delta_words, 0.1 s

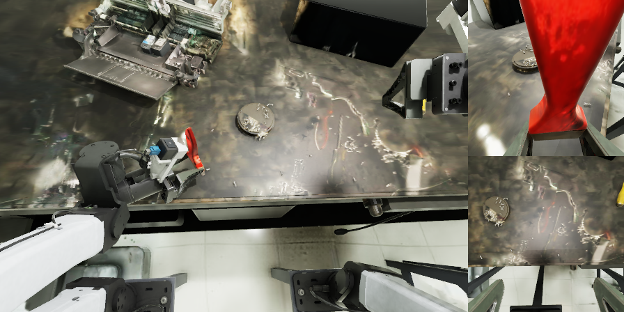R 282 269 216, -1 89 45, 100 -1 4, 92. L -78 486 199, 79 33 51, 55 0 -84, 47. Camera 568, 3 91 41, 100 -3 0

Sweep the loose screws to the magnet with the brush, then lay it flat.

R right 0 tipaway 0 open 1 L left 7 down 40 near 7 tipnear 3 ccw 4 tipleft 1 close 46
